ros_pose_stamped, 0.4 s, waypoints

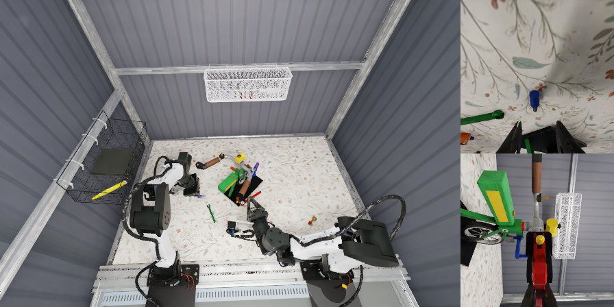R 214 -6 211, 96 26 5, -6 3 100, 7. L 343 231 49, 5 -26 -96, 99 10 3, 36. Camera -118 74 898, 64 -1 -77, -3 -100 -1
right_pose: {position: {x: 0.2138, y: -0.0057, z: 0.2111}, orientation: {x: 0.408, y: 0.555, z: 0.565, w: 0.453}}
right_gripper: {position: 0.0075}
left_pose: {position: {x: 0.3432, y: 0.2310, z: 0.0488}, orientation: {x: 0.666, y: 0.733, z: -0.081, w: 0.109}}
left_gripper: {position: 0.0357}

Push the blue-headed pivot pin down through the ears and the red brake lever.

right_pose: {position: {x: 0.2139, y: -0.0058, z: 0.2110}, orientation: {x: 0.408, y: 0.556, z: 0.565, w: 0.454}}
right_gripper: {position: 0.0000}
left_pose: {position: {x: 0.3401, y: 0.2263, z: 0.0203}, orientation: {x: 0.660, y: 0.740, z: -0.084, w: 0.099}}
left_gripper: {position: 0.0363}
